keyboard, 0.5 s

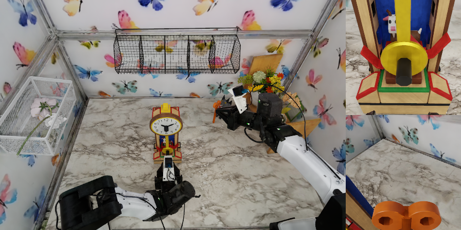R 174 578 511, -73 32 61, 68 23 69, 7. L -21 764 384, -6 26 96, 100 2 6, 40. Camera 867, 0 76 65, 100 0 0

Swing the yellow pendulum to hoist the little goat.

R> x7 L> w23 e1
